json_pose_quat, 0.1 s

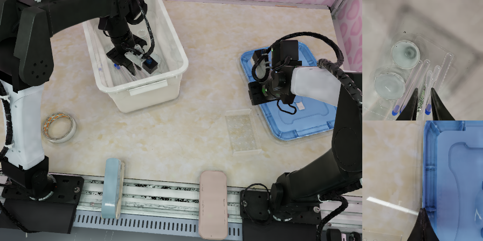R 329 -261 25, 40 13 -91, 33 -94 1, 1. L 367 116 57, -11 -16 -98, -80 60 -1, 23. Camera -100 -60 700, 43 3 -90, 8 -100 0
{"right": {"position": [0.329, -0.261, 0.025], "rotation": [0.033, -0.963, -0.165, -0.212], "gripper": 0.001}, "left": {"position": [0.367, 0.116, 0.057], "rotation": [0.088, 0.444, -0.890, 0.048], "gripper": 0.023}}

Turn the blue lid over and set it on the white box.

{"right": {"position": [0.319, -0.262, 0.090], "rotation": [0.055, -0.965, -0.156, -0.203], "gripper": 0.000}, "left": {"position": [0.362, 0.117, 0.122], "rotation": [0.104, 0.479, -0.869, 0.061], "gripper": 0.022}}
